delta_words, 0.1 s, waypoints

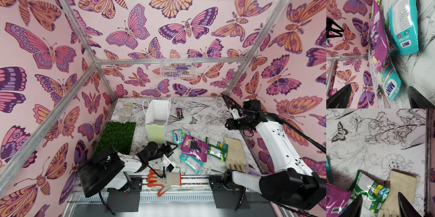R 423 595 342, 2 92 39, 100 -2 -1, 51. L 64 703 231, 89 32 33, -28 94 -18, 82. Camera 797, -1 77 63, 100 1 0

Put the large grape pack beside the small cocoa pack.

R left 6 up 9 near 8 tipaway 1 ccw 1 tipleft 1 close 1 L right 7 down 18 near 7 tipaway 1 cw 3 tipleft 1 close 1
